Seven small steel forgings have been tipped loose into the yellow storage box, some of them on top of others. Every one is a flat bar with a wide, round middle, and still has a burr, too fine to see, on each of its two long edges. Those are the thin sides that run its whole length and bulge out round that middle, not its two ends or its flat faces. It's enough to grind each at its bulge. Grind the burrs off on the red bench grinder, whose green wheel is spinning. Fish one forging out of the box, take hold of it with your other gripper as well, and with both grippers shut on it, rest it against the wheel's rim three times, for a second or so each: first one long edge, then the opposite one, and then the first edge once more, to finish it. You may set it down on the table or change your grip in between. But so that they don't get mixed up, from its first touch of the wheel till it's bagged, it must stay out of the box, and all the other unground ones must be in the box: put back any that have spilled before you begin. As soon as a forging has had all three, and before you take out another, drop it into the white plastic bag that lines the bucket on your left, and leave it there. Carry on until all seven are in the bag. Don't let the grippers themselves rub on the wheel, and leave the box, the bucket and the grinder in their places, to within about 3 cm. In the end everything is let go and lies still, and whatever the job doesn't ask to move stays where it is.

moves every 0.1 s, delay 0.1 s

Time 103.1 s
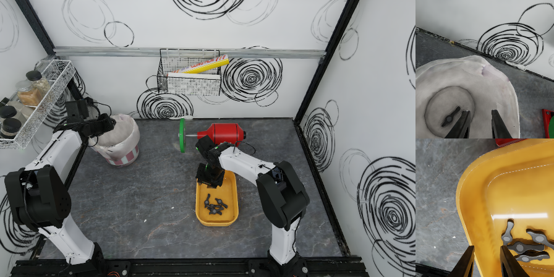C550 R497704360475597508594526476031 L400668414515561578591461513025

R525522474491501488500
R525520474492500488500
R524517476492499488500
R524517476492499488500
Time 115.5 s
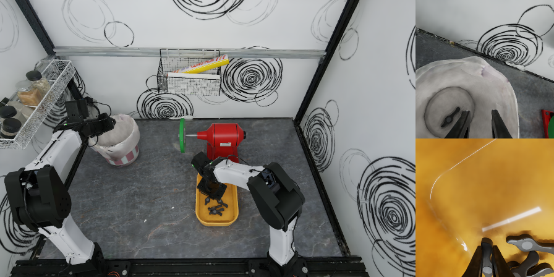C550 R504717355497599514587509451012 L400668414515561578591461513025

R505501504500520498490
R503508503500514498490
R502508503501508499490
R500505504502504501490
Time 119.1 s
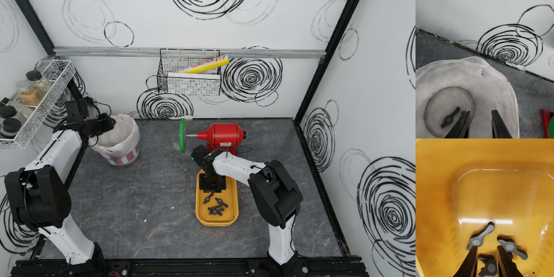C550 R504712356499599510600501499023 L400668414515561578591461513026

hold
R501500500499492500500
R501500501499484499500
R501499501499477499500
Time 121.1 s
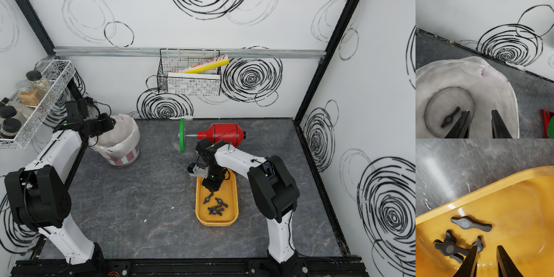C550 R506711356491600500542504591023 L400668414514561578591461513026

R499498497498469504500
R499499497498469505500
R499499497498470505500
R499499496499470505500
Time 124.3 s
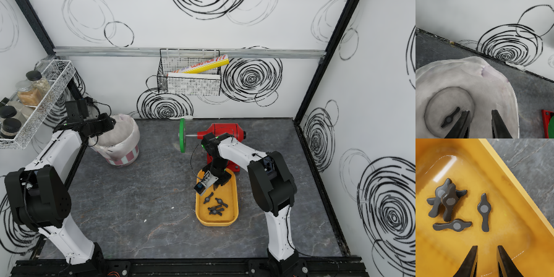C550 R508709356481597482427498569023 L400668414514561578591461513026

hold
hold
hold
hold
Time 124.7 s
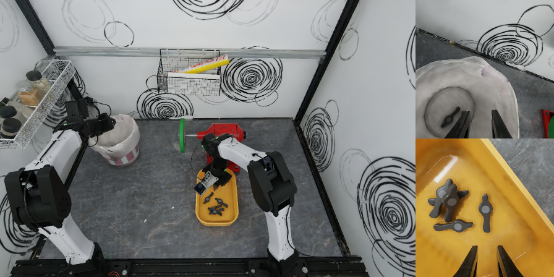C550 R508709355481597482427499569023 L400668414514561578591461513026

hold
hold
hold
hold
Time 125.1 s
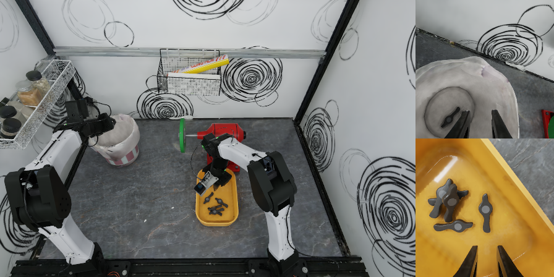C550 R508709355481597482427499569023 L400668414514561578591461513026

hold
hold
hold
hold
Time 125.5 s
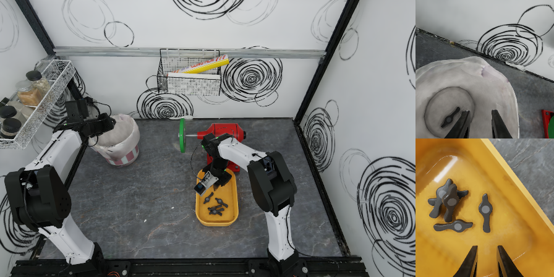C550 R508709355481597482427499569023 L400668414514561578591461513026

hold
hold
hold
hold
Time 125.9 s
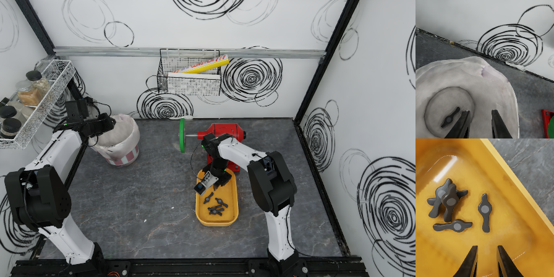C550 R508709356481597482427499569023 L400668414514561578591461513026

hold
hold
hold
hold
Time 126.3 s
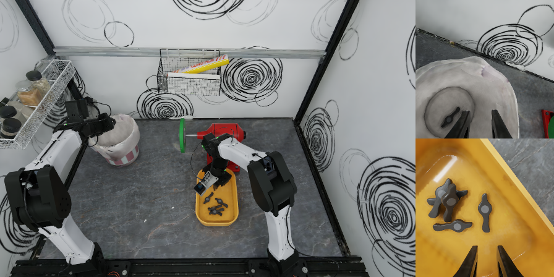C550 R508709356481597482427499569023 L400668414514561578591461513026

hold
hold
R500503500500498500500
R499507500500496501500
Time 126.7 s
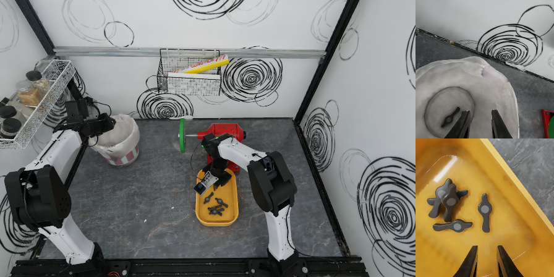C550 R508709356481597482427499569023 L400668414514561578591461513026

R498515499499493502500
R497521498499491503500
R497520498498492503500
R496521498498494502500
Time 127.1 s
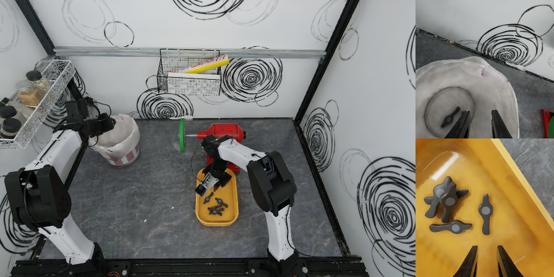C550 R508711355481596482424497565023 L400668414514561578591461513026

R495519498498496502500
R496518498498498501500
R496517497
R496517497
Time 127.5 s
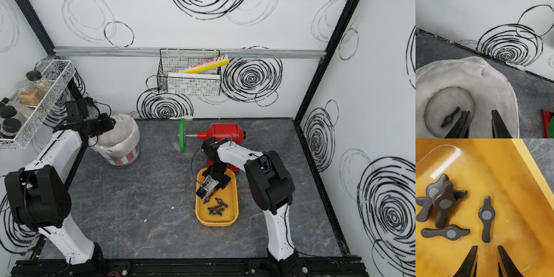C550 R508715355480596481423496563023 L400668414514561578591461513026

R496515497
R496515496
R495515495
R496513495
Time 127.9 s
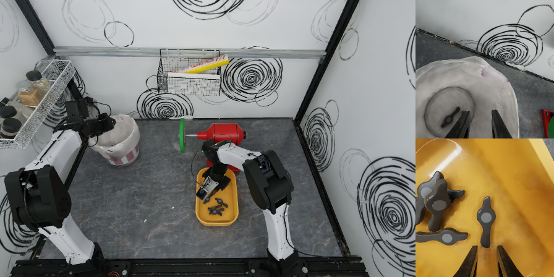C550 R508718355480596482422496563023 L400668414514561578591461513026

R496511495
R496509496
R497508496
R497508496
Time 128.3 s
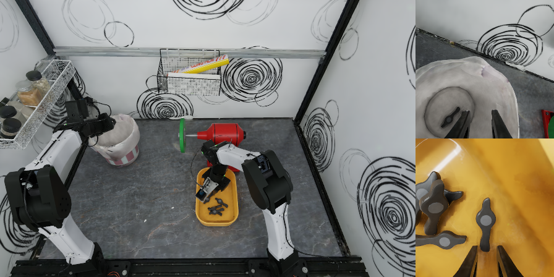C550 R507719355480596482422496563023 L400668414514561578591461513026

R497508495
R498507496
R498503498
hold
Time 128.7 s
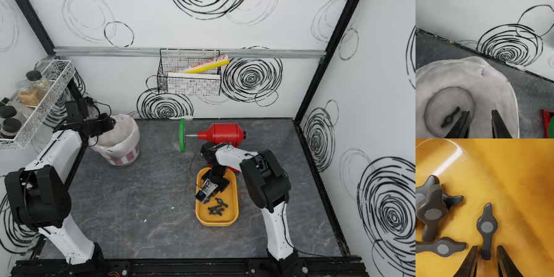C550 R507721354480596480422497562023 L400668414514561578591461513026

hold
hold
hold
hold
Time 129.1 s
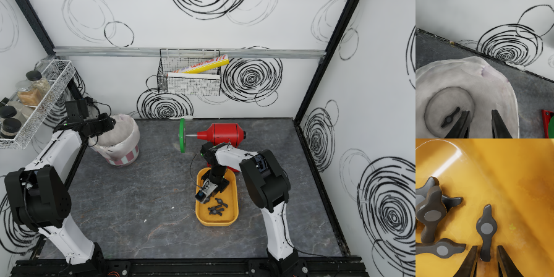C550 R507721354480596479422497562023 L400668414514561578591461513026

hold
hold
hold
hold
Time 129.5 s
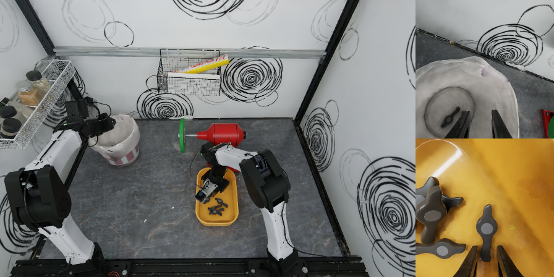C550 R507721354480596479422497562023 L400668414514561578591461513026

hold
hold
hold
hold
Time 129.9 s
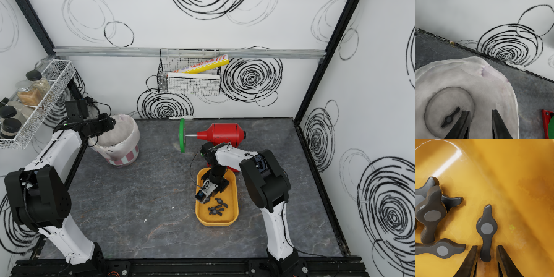C550 R507721354480596479422497562023 L400668414514561578591461513026

hold
hold
hold
hold
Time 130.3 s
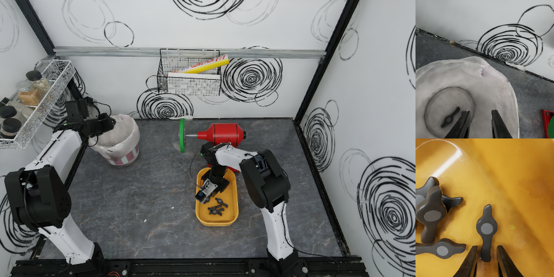C550 R507721354480596479422497562023 L400668414514561578591461513026

hold
hold
hold
hold
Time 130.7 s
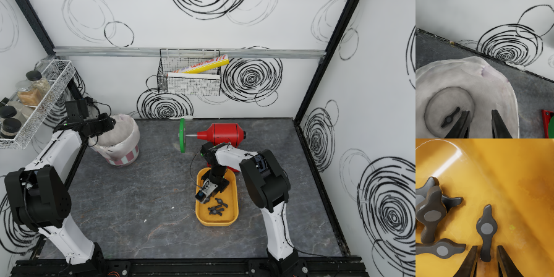C550 R507721354480596479422497562023 L400668414514561578591461513026

hold
hold
hold
hold
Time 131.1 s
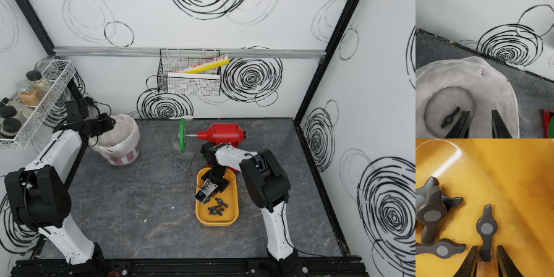C550 R507721354480596479422497562023 L400668414514561578591461513026

hold
hold
hold
hold
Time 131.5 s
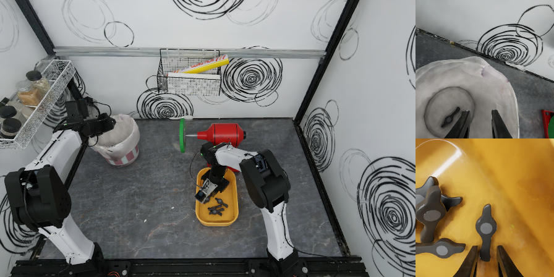C550 R507721354480596479422497562023 L400668414514561578591461513026

L504499496500502499500
L507498493501503497500
R500500500500500500476 L516495485502507494500
R500500500500500500476 L526492477503511491500
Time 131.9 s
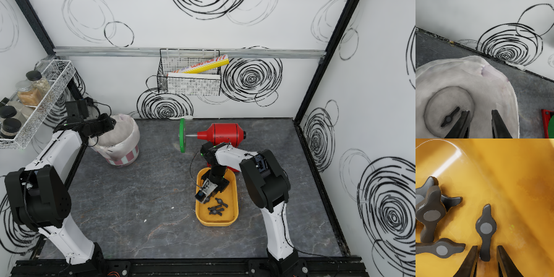C550 R507721354480596479422497562018 L401669414516561578591461513026

R500499500500500500488 L533484473506514488500
R501499500500500500488 L536478473508515487500
R502491501500500500488 L537480474508515486500
R502483502 L538485475507516485500
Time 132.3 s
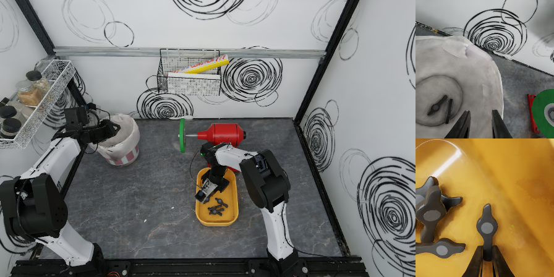C550 R507721354480596479422497562012 L408668406529558576588452502026

R501469503501501500490 L537489477505516486500
R501457503502502501490 L536490479505516486500
R501455502502502501490 L531489483505514488500
R497450503504505501490 L529490483505513489500
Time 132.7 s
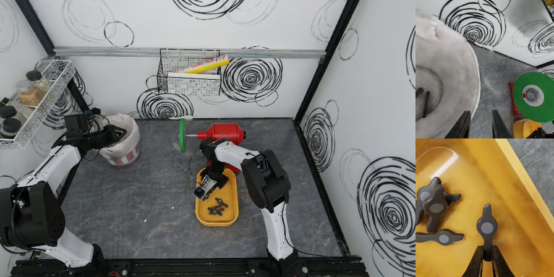C550 R505715356480596480422497562012 L417668400546551573581442491026

R492449504506508501490 L529490484505512490500
R489450504507510501490 L529492483504513490500
R484453510509513503490 L531494482504514489500
R481458517512517504490 L533495481504515488500
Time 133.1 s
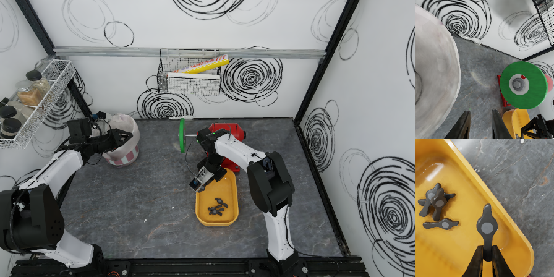C550 R501702358476596486426491566012 L424669396557546568574435482026

R486469516510515503490 L527495484504513490500
R484478521512518505490 L529495484504514490500
R481482528515520508490 L531496483504515489500
R477485535518523512490 L536503481503517488500
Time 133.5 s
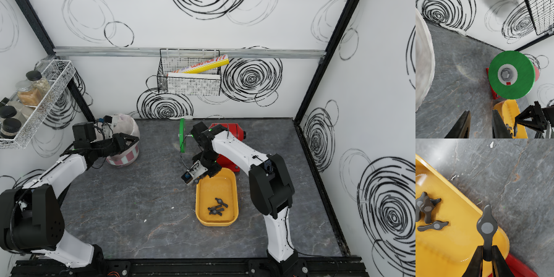C550 R496696361474596494434486574012 L430670393566540563567430474026

R475487538519524514490 L538507481502519487500
R476488538518524516490 L537510483502519487500
R475486539519524518490 L536515485501519487500
R476480538518524520490 L535518485500520487500
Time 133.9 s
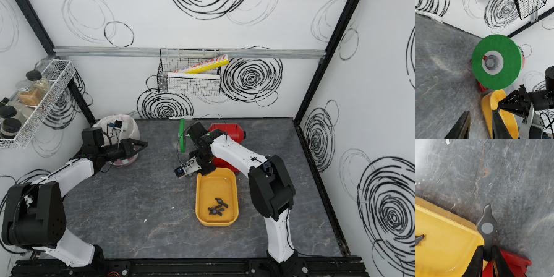C550 R490697368468594511451474583012 L440673388579532553555424464026

R476474537519523522490 L535518486500520487500
R478468537517519520490 L535519486501520488500
R482466536515515517490 L535520486501520488500
R487468531513510513490 L534518488501518490500
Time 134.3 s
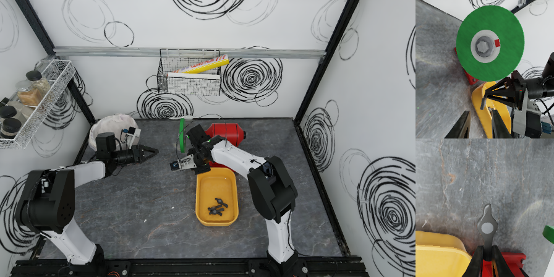C550 R484698376459587529475459588012 L452682385591523536538418457026

R491471525511507510490 L531515490501515491500
R494474521509505508490 L521506492502511493500
R495476519509503507490 L519501495502508495500
R495477517508503506490 L517499497501505497500
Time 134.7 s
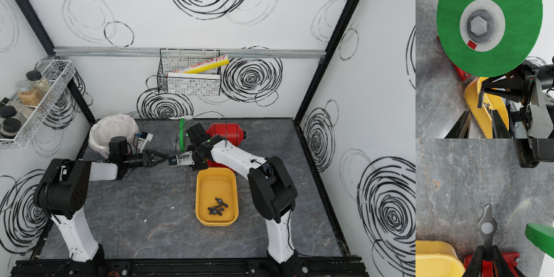C550 R482696379457584533481455587012 L461688384596516524526416453026

R495479515508503506490 L515500497500504498500
R495480515508503505490 L515501499500503498500
R496481515508502505490 L513501502
R497482513507502505490 L511501504
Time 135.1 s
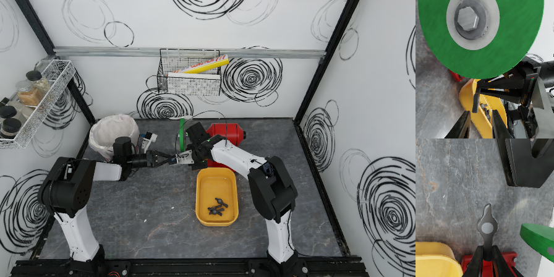C550 R482695380456583535482454587012 L465688383597514521523416451026

R498484511506502504490 L511501504
R499487507504501503490 L510500505
R499489504503501502490 L510500505
R499492501 L509501504
